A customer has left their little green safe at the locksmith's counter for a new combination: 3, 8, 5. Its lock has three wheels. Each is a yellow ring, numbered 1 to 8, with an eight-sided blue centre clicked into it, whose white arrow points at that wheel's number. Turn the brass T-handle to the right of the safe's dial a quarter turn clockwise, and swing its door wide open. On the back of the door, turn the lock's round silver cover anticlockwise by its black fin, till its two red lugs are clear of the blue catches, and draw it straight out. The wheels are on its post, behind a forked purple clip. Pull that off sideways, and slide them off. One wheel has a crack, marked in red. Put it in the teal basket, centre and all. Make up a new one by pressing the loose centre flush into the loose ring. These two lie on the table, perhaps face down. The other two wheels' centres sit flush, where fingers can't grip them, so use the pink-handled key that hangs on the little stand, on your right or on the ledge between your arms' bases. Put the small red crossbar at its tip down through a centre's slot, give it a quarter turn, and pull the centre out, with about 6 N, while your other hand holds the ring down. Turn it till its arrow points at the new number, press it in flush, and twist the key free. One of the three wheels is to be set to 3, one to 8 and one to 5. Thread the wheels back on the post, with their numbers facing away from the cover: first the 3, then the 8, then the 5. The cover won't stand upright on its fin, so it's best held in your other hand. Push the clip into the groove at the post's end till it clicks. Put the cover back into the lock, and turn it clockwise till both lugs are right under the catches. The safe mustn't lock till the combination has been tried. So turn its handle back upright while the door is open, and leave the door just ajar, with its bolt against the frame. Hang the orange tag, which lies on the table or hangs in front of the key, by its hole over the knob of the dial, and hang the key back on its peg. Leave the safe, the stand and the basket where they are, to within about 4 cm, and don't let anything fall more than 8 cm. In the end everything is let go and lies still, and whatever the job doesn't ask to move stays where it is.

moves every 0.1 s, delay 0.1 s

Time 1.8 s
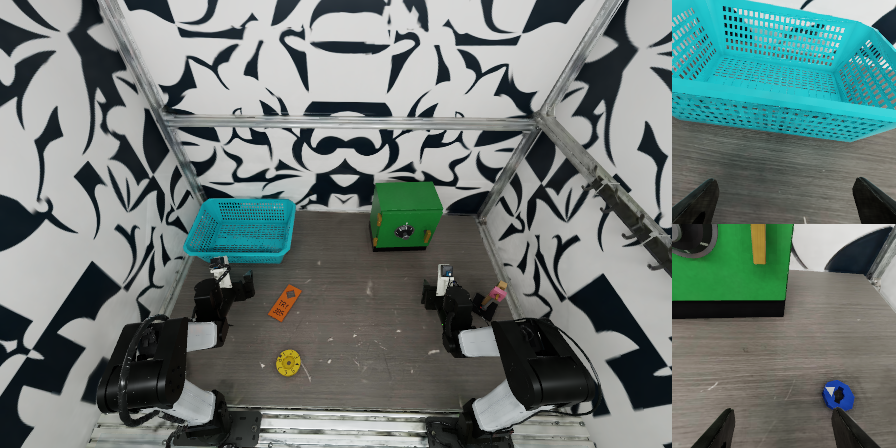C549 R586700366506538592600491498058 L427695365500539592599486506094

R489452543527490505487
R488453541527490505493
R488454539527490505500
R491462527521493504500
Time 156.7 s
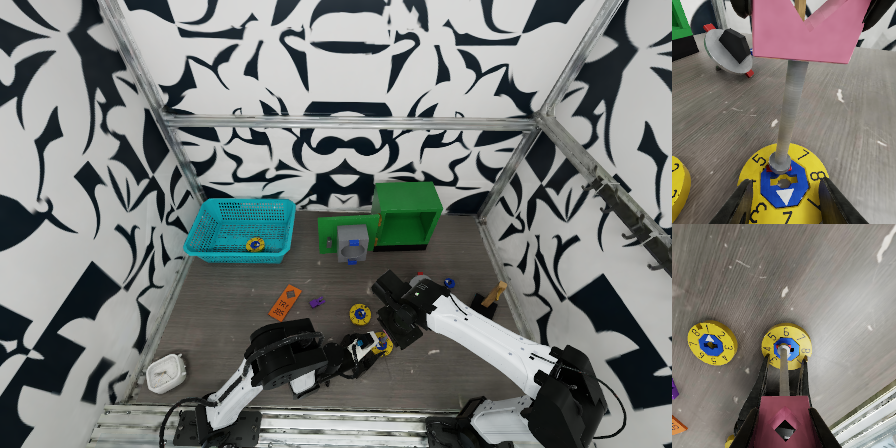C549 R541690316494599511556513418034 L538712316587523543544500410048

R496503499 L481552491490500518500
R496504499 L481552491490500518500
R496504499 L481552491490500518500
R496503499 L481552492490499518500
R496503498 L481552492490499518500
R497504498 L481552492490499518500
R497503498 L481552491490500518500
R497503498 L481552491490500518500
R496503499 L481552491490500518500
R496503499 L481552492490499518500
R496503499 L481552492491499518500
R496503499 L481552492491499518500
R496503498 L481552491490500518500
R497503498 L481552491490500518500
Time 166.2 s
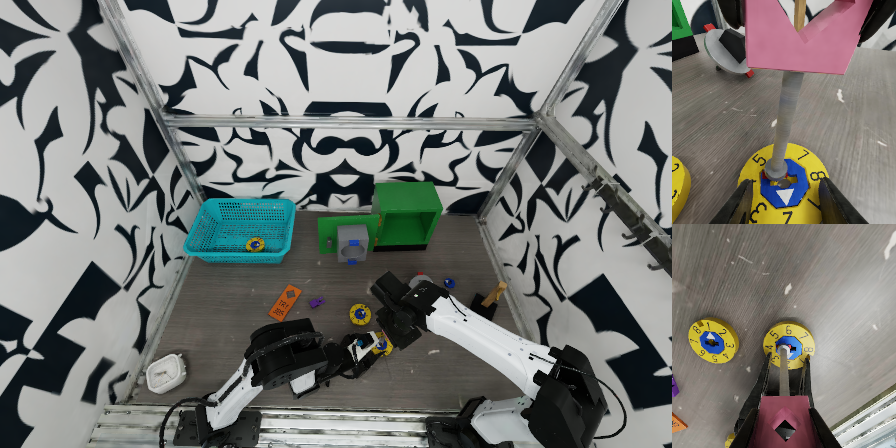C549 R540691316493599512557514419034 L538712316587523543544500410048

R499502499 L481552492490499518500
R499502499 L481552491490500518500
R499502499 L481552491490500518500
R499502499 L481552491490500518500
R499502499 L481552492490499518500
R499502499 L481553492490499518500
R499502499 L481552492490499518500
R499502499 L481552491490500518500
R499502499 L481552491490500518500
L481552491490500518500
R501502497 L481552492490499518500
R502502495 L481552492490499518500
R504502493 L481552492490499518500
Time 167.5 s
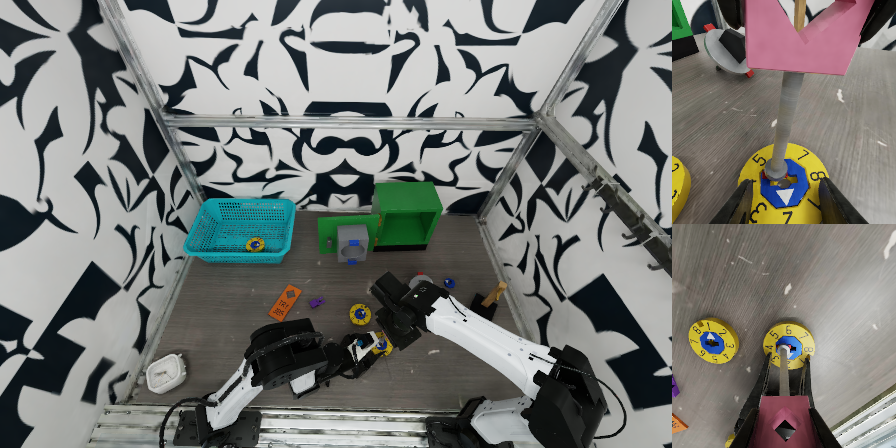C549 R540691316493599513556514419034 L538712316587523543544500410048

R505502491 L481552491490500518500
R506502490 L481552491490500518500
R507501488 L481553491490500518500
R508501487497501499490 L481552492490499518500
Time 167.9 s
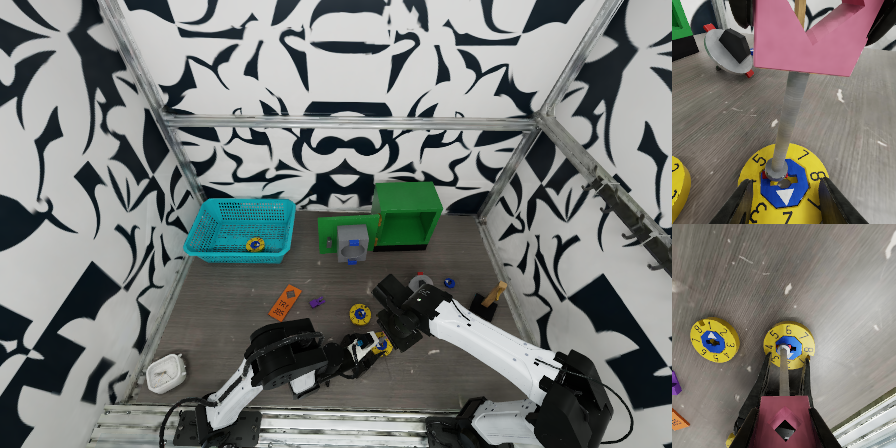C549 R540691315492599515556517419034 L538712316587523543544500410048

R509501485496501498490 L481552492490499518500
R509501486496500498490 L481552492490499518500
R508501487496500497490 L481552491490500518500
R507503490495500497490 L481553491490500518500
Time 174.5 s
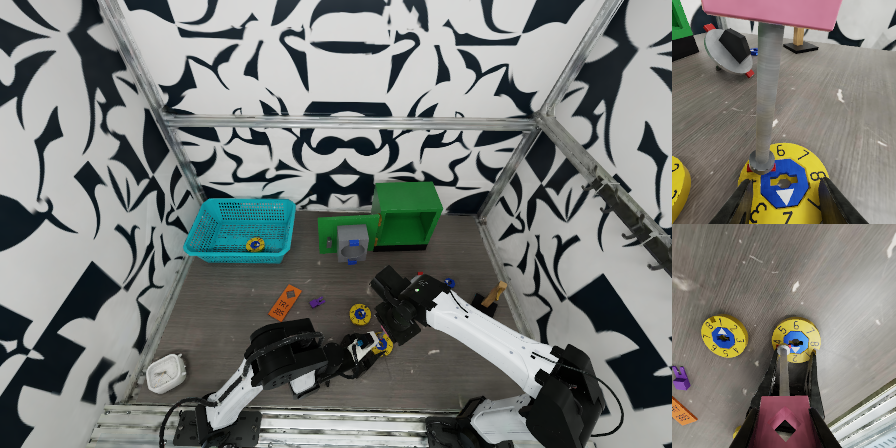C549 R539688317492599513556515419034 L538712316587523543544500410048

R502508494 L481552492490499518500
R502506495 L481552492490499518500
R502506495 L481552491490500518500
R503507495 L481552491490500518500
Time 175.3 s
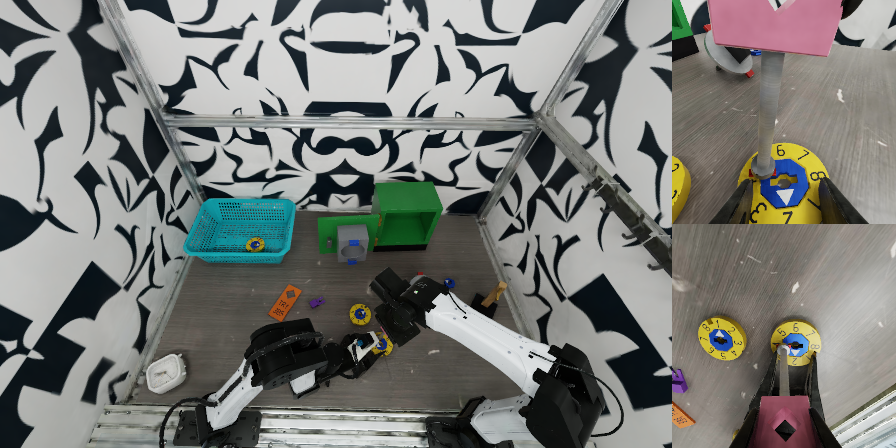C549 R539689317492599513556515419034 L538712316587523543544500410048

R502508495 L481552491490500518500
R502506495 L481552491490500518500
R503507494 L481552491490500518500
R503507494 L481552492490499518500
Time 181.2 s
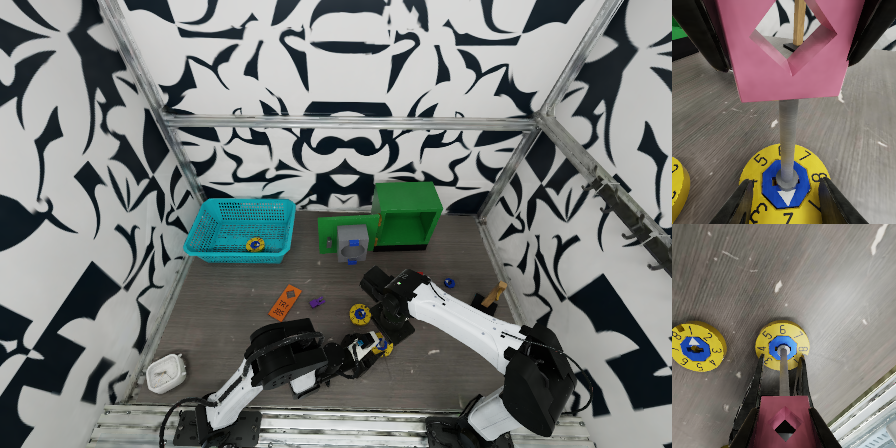C549 R539692316501600501559500419034 L538712316587523543544500410048

R498502505498444500490 L480552492491499518500
R498502504498436500490 L480552491490499518500
R498502504498432500490 L480552491490500518500
R498502504498429500490 L480552491490500518500
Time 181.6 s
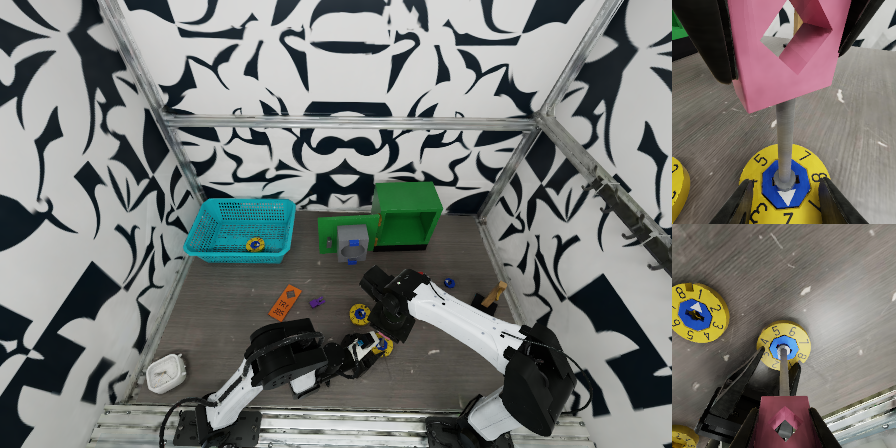C549 R539692316500600502592500461034 L538712316587523543544500410048

R498502504498428500490 L481552491490500518500
R498502504498428499490 L480552491490499518500
R498499504498435499490 L480552492491499518500
R498497504498443500490 L480552492490499518500
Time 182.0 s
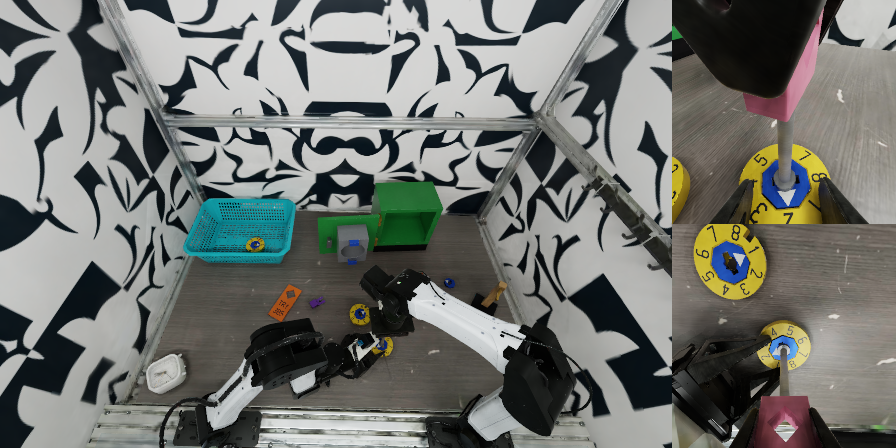C549 R540692317500600501597500526034 L538712316587523543544500410048

R498491504498461500490 L480552491490500518500
R499485504499476500490 L481552491490500518500
R498478504499487501490 L480552491490500518500
R498474504500493501490 L480552491490499518500
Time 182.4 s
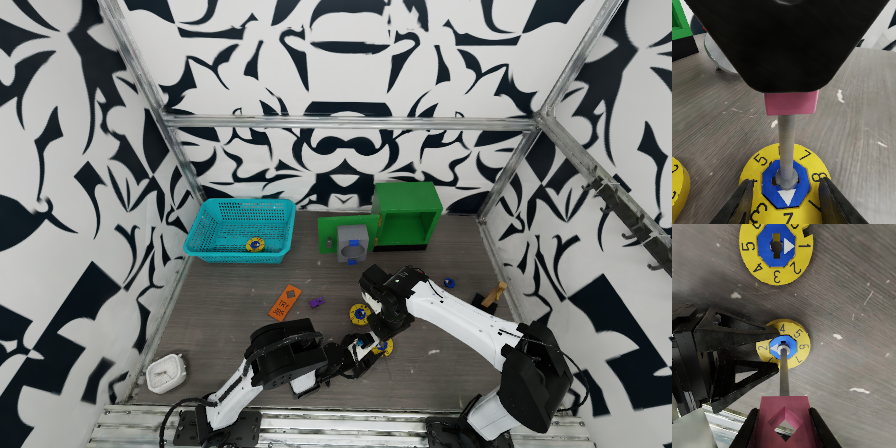C549 R540691317501600500584499554034 L538712316588523543544500410048

R498477504500496501490 L480553491490499518500
R499483503 L480553491490499518500
R499489503 L480552491490500518500
R498491504 L480552491490500518500
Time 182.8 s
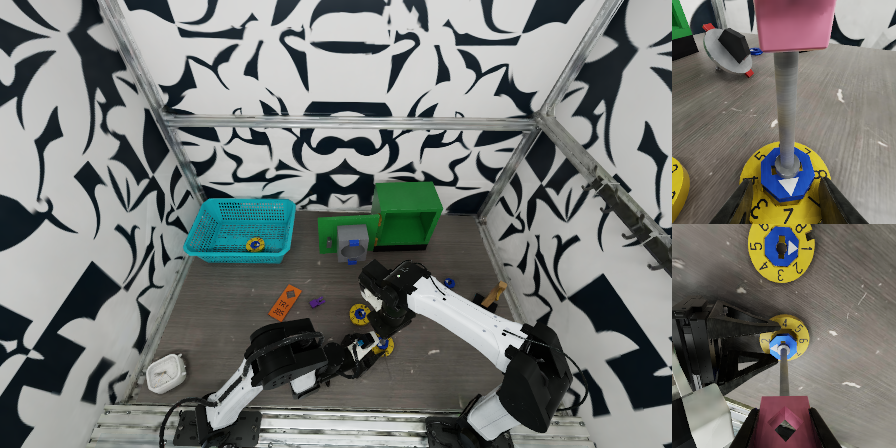C549 R541688317502600498583499556034 L538712316587523542544500410048

R497491505 L480552491490500518500
R496491506502499503490 L480552491490499518500
R496491507502499503490 L480552492491499518500
R496491507502499503490 L480552492491499518500
R496491507502499503490 L480552491490500518500
R496491507502499503490 L480552491490500518500
R496491507502499503490 L480552491490500518500
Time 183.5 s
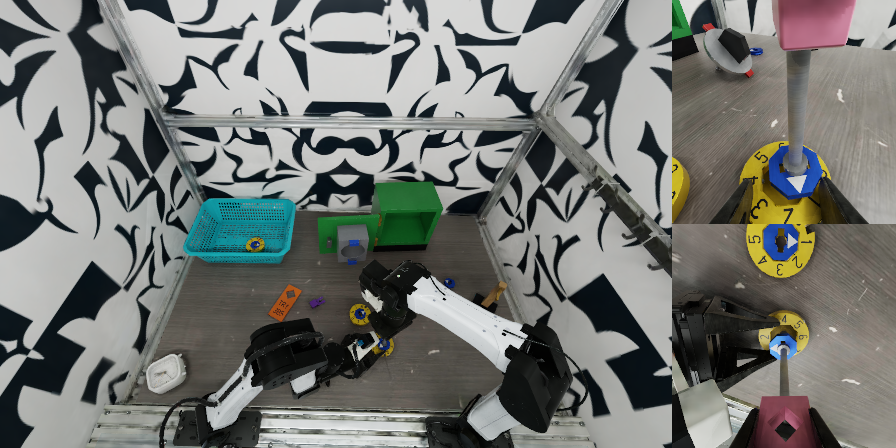C549 R541687317502600498583499556034 L538712316587523542544500410048

R496492506502499503490 L480552491491499518500
R497494504 L480552491491499518500
R498497501 L480552492490499518500
R499498501 L480552491490500518500
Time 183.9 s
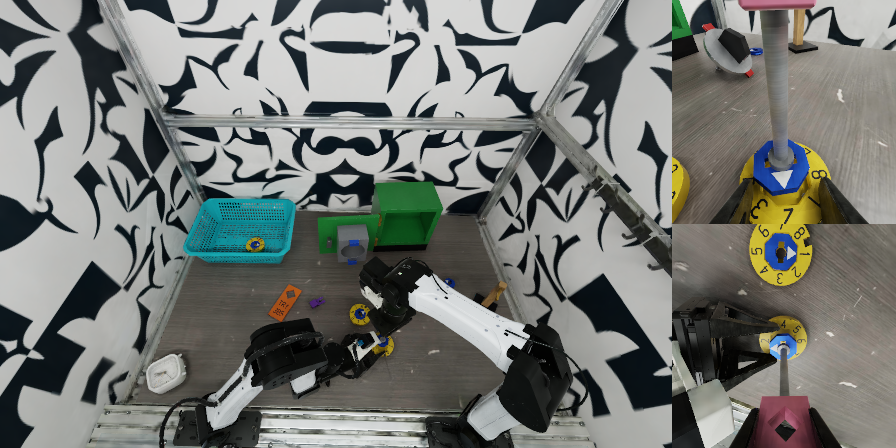C549 R540686318501600500582500557034 L538712316587523542544500410048

R499498501 L480552491490500518500
R499498501 L480552491490500518500
R499498501 L480552491490499518500
R499498501 L480552492491499518500
R499498501 L480552492490499518500
R499498501 L480552491490500518500
L480552491490500517500
L480552491490499518500
L480552491491499518500
L480553491490499518500
R500500499500512500490 L480552491490500517500
R501500499500524500490 L480552491490500518500
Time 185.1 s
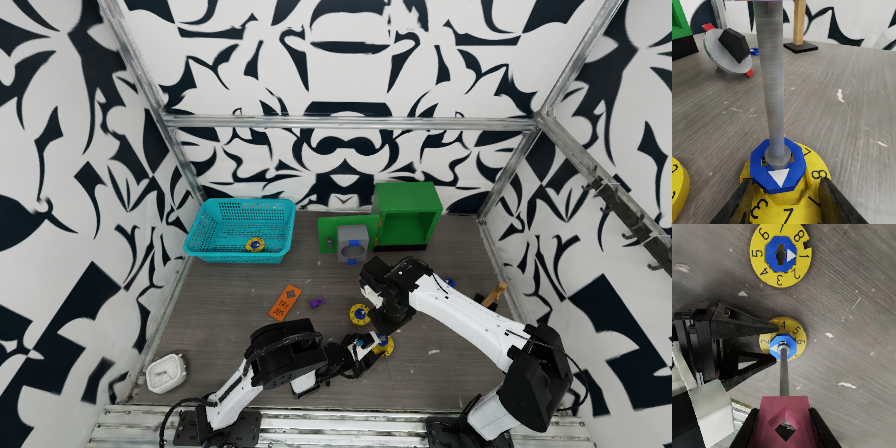C549 R540686319500600500583500556034 L538712316587523542544500410048

R501501498500534500490 L480552491490500518500
R501502498500540500490 L480553491490499518500
R502502497500543500490 L480552492491499518500
R502503497500545500490 L480552492491499518500
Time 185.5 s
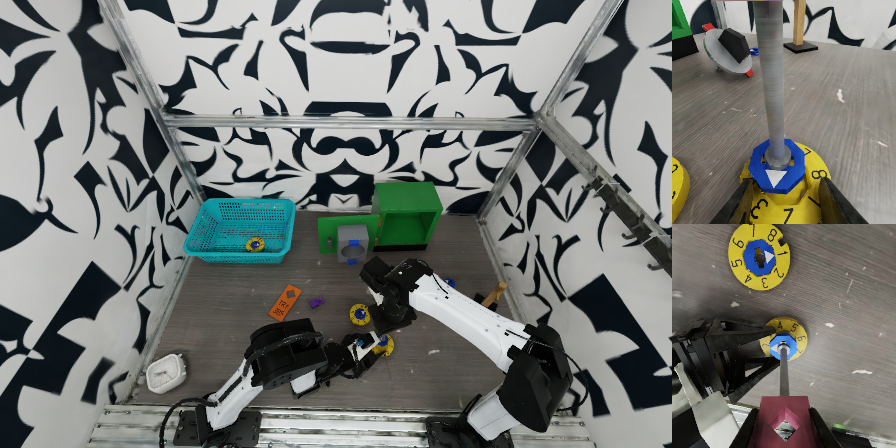C549 R540686318500600500596499527034 L538712316587523542544500410048

R503503497500545500490 L480552491490500517500
R503505496500545500490 L480552491490500518500
R503509496499535499490 L480552491490500518500
R503512497499525499490 L480553491490499518500
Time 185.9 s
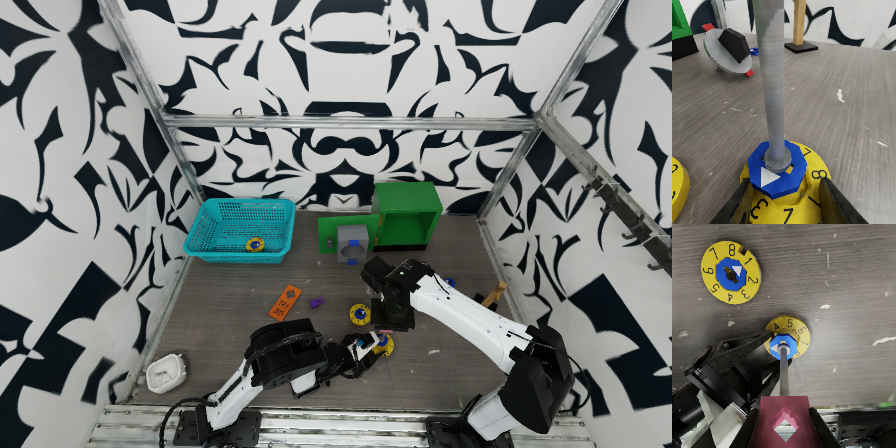C549 R539685317500600500599500488034 L538712316587523542544500410048

R502511498499515499490 L480552492491499518500
R502509498500509499490 L480552492491499518500
R502508498500506499490 L480552491490500518500
R503508498500504499490 L480552491490500517500
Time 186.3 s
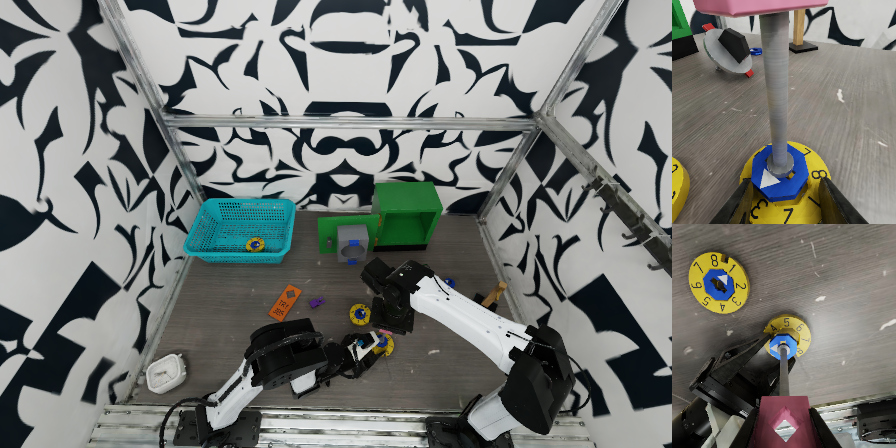C549 R539686317499600500597501478034 L538712316587523542544500410048

R503507498499503499490 L480552491490500518500
R503506498 L480552491490499518500
R503506498 L480553492490499518500
R503505498 L480552492490499518500
R503506498 L480552491490499518500
R503506498 L480552491490500518500
R503505498 L480552491490500518500
R503505498 L480552491490500517500
R503506498 L480552491490499518500
R503506498 L480552492491499518500
R502506498 L480553492490499518500
R503506498 L480552491490500518500
R503505498 L480552491490500518500
R503505498 L480552491490499518500
R502506498 L480552491490499518500
R502506498 L480552492491499518500
R503506498 L480552491490500518500
R502505498 L480552491490500517500
R503505498 L480552491490500518500
R503506498 L480552491490499518500
R503506498 L480553492490499518500
R502507499 L480552492491499518500
R502508500498502498490 L480552491490500517500
R502509501498502498490 L480552491490500517500
R502510502497501497490 L480552491490500518500
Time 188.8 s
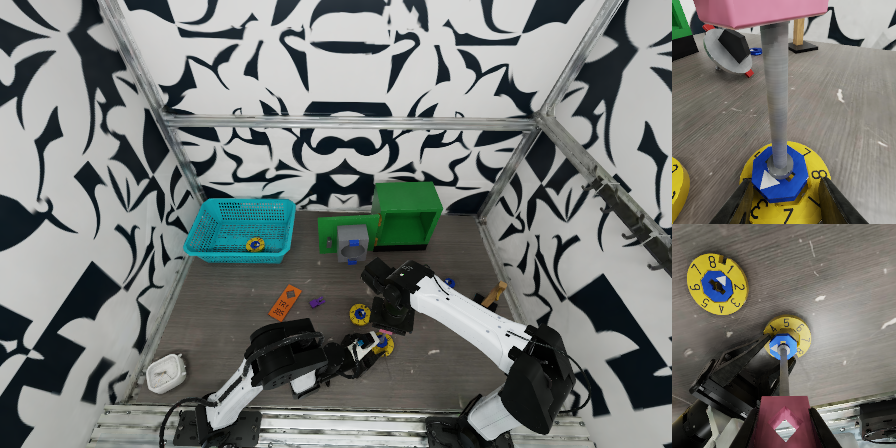C549 R539687317499600500597501476034 L538712316587523542544500410048

R502510502497501497490 L480553491490499518500
R501510501497501497490 L480553491490499518500
R501507500 L480552492490499518500
R500506500 L480552491490500518500
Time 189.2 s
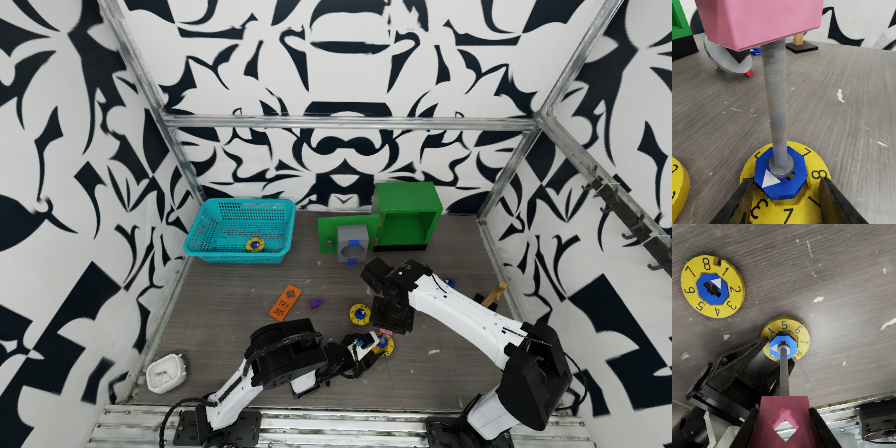C549 R540688318500600498597500476034 L538712316587523542544500410048

R501506500 L480552491490500518500
R501506500 L480552491490500518500
R501506500 L480552491491499518500
R501506500 L480552492491499518500
R501506500 L480552492490499518500
R501506500 L480552491490500518500
R501506499 L480552491490500518500
R501503499 L480552491490500518500
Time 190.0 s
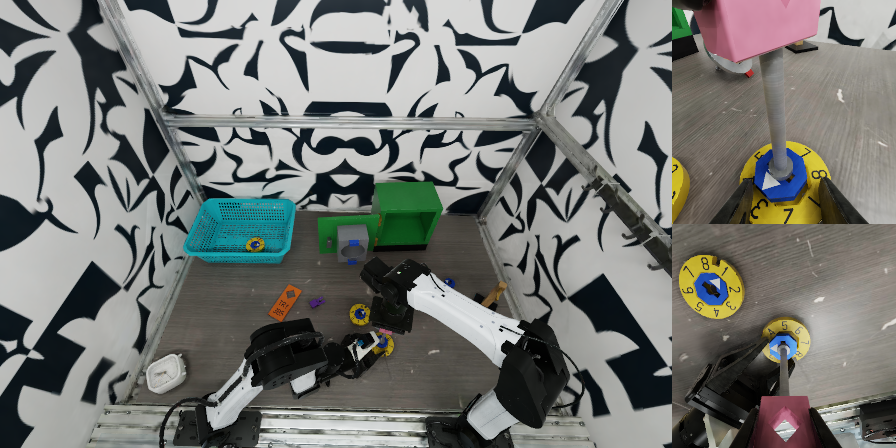C549 R539689318501600497597498476034 L538712316587523542544500410048

L480552491491499518500
L480552492491499518500
L480552491490499518500
R501501500 L480552491490500518500
R501500500 L480552491490500518500
L480552491490500518500
L480552491490499518500
L480552492491499518500
L480552492491499518500
L480552491490500518500
L480552491490500517500
L480552491490500517500
L480552491490499518500
L480553491490499518500
L480553492490499518500
L480552491490500518500
L480552491490500518500
R500502501 L480552491490500518500
R500504501499500499490 L480552491490499518500
R499506502 L480552492491499518500
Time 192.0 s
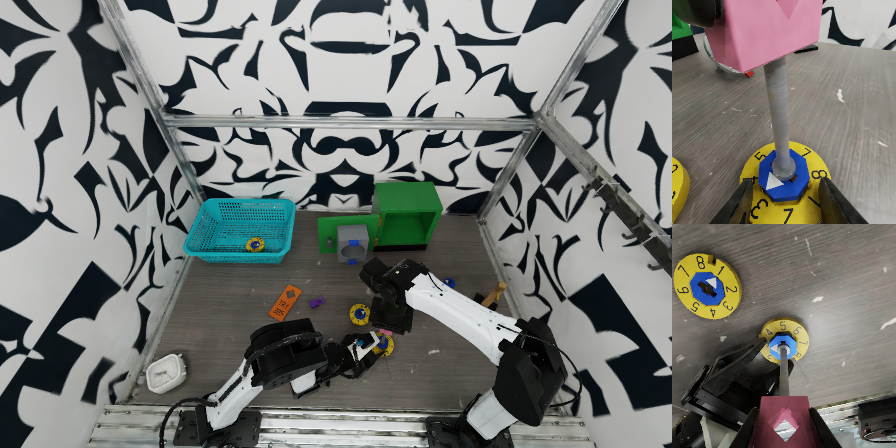C549 R540689318502600496597497476034 L538712316587523542544500410048

R499507502498501498490 L480552492491499518500
R498507503 L480552491490500518500
R498506503498501499490 L480552491490500517500
R498507503498500499490 L480552491490500518500
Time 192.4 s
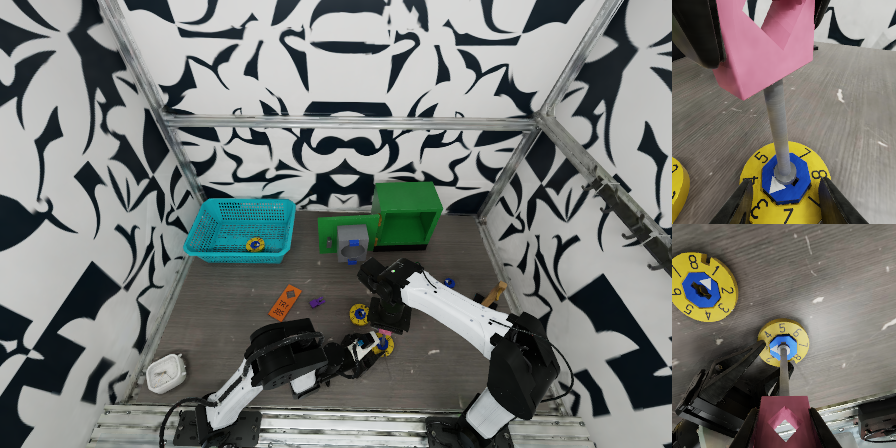C549 R539691318504600494597495476034 L538712316587523542544500410048

R498510503498500498490 L480552492490499518500
R498512503 L480553491490499518500
R498514503498500498490 L480552492491499518500
R499512502 L480552491490499518500
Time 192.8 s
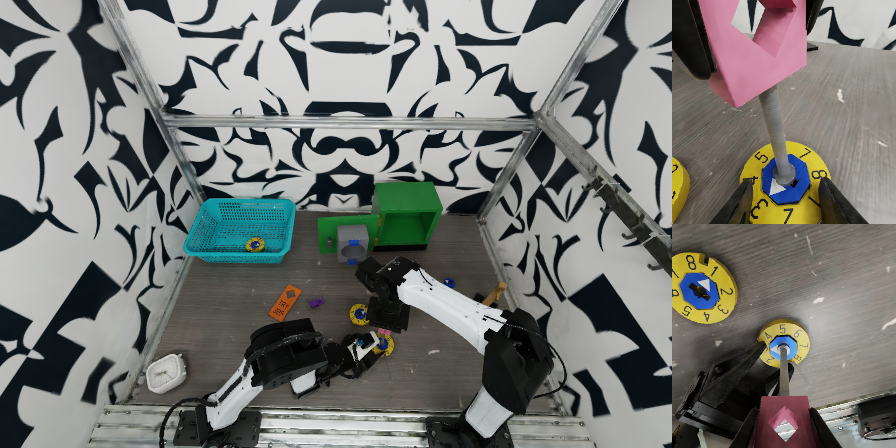C549 R539692319506600492597493476034 L538712316587523542544500410048

R499510502 L480552491490500518500
R499510501 L480552491490500517500
R499510501 L480552491490500517500
R500510501 L480552491490499518500
R499509502 L480553491490499518500
R499510501 L480553491490499518500
R499510501 L480552491490500518500
R500510501 L480552491490500518500
R499510501 L480552491490500518500
R500510500501500501490 L480552491490499518500
R501510498502500502490 L480552492491499518500
R502510497504500503490 L480552492491499518500
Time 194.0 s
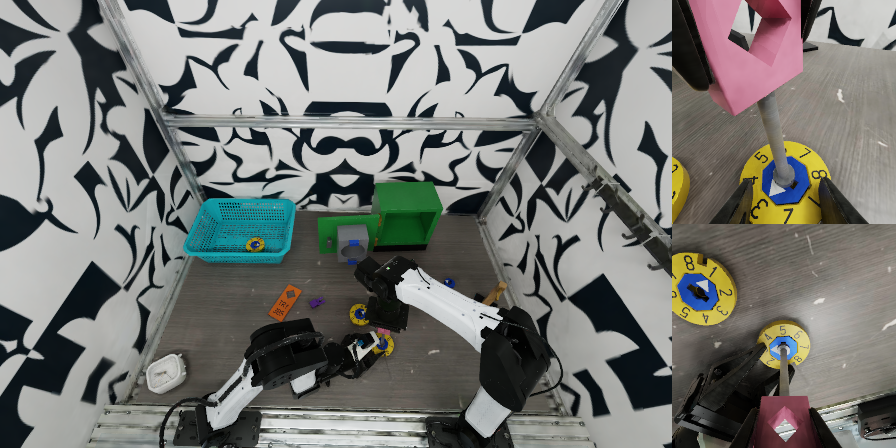C549 R539692319506600492597493476034 L538712316587523543544500410048

R503511496505501504490 L480552491490500517500
R503511496506501504490 L480552491490500517500
R503511496506501504490 L480552491490500518500
R501511497504500502490 L480553491490499518500
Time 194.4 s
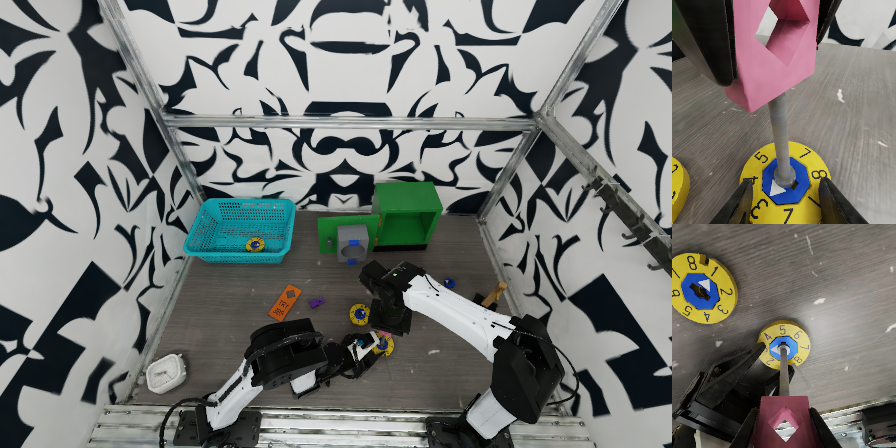C549 R540692317501600498597499475034 L538712316587523543544500410048

R500510499 L480553491490499518500
R500507500 L480552492490499518500
R501504500 L480552491490500518500
R500503500501482500490 L480552491490500517500
R500503500501464500490 L480552491490500517500
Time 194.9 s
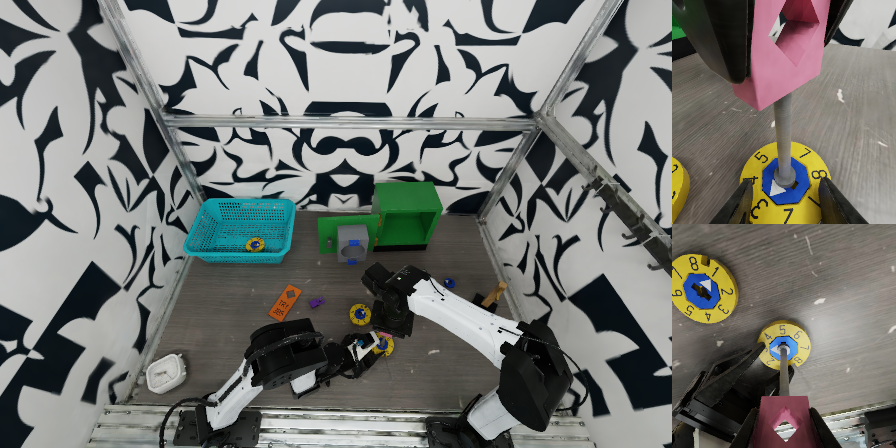C549 R540692317500600499597500476034 L538712316587523543544500410048

R499502500501448500490 L480552491490499518500
R499502500501439500490 L480553491490499518500
R498502500501434500490 L480553492490499518500
R498502501501431500490 L480552491490499518500
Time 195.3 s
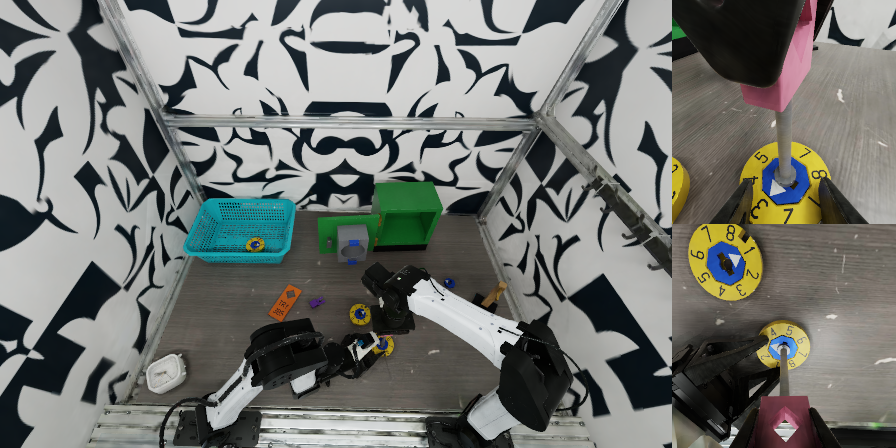C549 R541692318500600499597500525034 L538712316587523543544500410048

R497501501501430500490 L480552491490500518500
R497501501501429500490 L480552491490500517500
R497500501501429500490 L480552491490500517500
R497500501501429501490 L480552491490499518500
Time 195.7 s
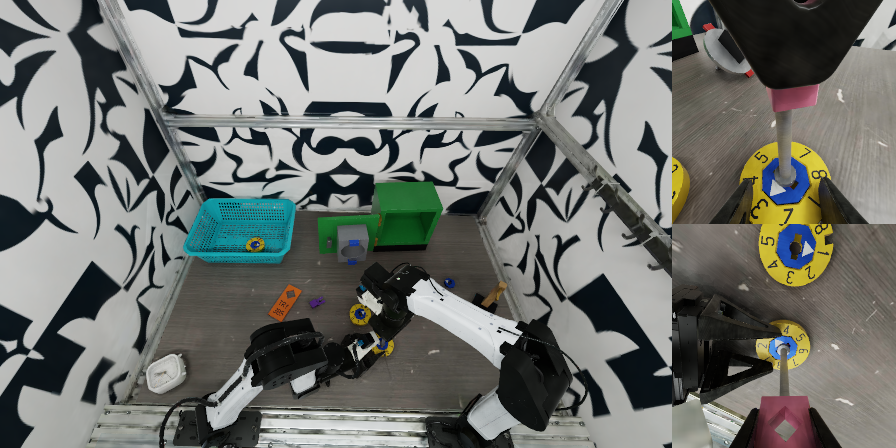C549 R541692319500600498562501578034 L538712316587523543544500410048

R497500501501448501490 L480553492490499518500
R497500501501466501490 L480553491490499518500
R497500501501482501490 L480552491490499518500
R497500501501489500490 L480552491490500518500
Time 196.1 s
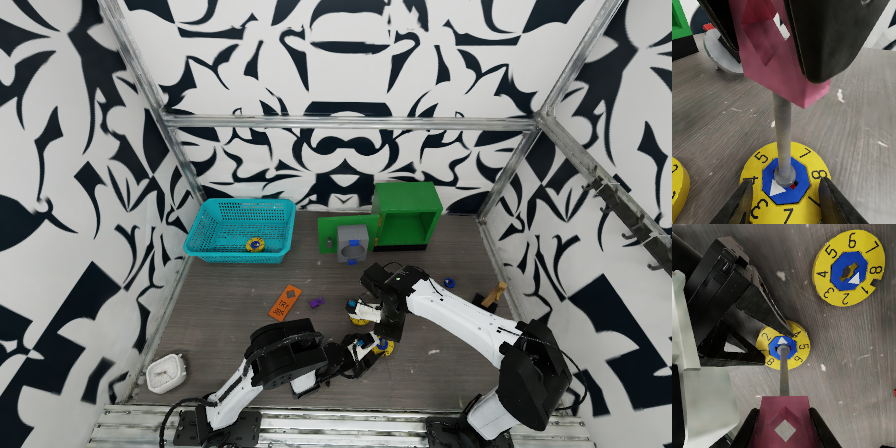C549 R541692319500600498527502596034 L538712316587523543544500410048

R497500501501493500490 L480552491490500518500
R497500501501495500490 L480552491490500517500
R498500501501496501490 L480552491490499518500
R498500501501497501490 L480552492491499518500
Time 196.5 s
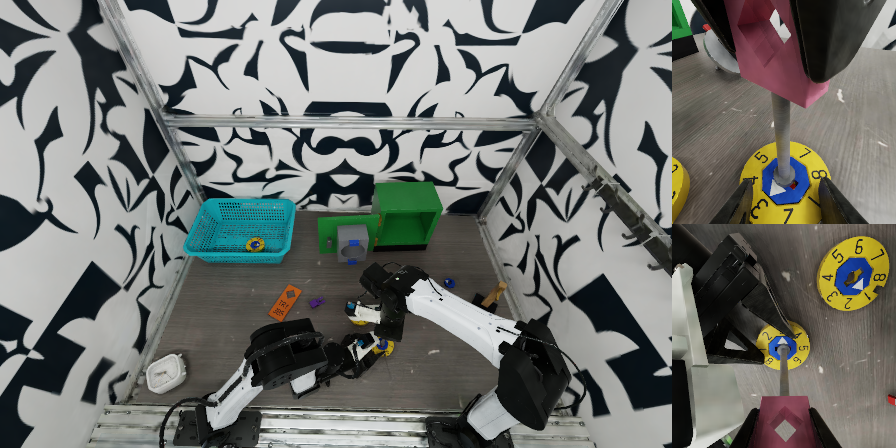C549 R541692319500600498523502597034 L538712316587523543544500410048

R498500501 L480553491490499518500
R498500501 L480552491490500518500
R497500501 L480552491490500518500
R497500500 L480552491490500518500
R497500500 L480552491491499518500
R498500501 L480552492491499518500
R498500501 L480552492490499518500
R498500501 L480552491490500518500
R497500500 L480552491490500518500
R497500500 L480552491490500518500
R498500501 L480552491490499518500
R498500501 L480552492491499518500
R498500501 L480552492490499518500
R498500501 L480552491490500518500
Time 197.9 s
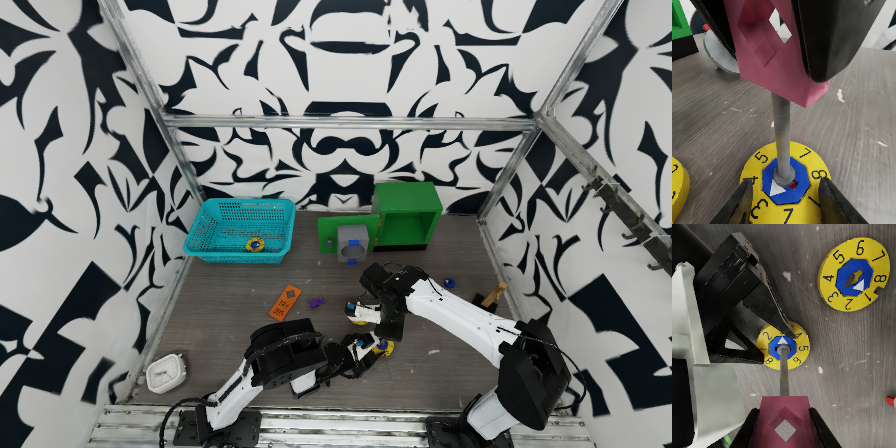C549 R541692319500600498522502597034 L538712316587523543544500410048

R498500501 L480552491490500517500
R498500501 L480552491490500518500
R498500501 L480552491491499518500
R498500501 L480553492490499518500
R498500501 L480552491490499518500
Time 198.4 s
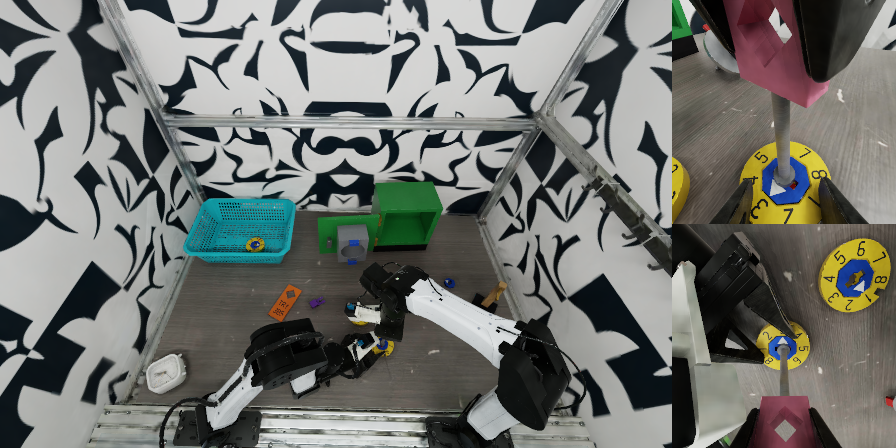C549 R541692319501600498521502598034 L538712316587523543544500410048

R498494500 L480552491490500518500
R499487500 L480552491490500518500
R499480500 L480552491490500518500
R500475499 L480552491490499518500
R503474502501511501490 L480552491491499518500
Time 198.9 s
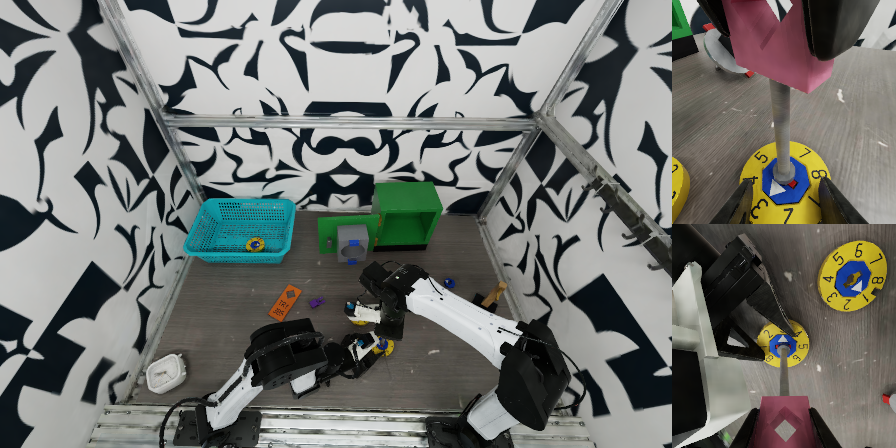C549 R540689320500600500521500598034 L538712316587523543544500410048

R508476502499522500490 L480552491491499518500
R515479504498542500490 L480552491490500518500
R519481507497558500490 L480552491490500518500
R521483510497568500490 L480552491490500518500
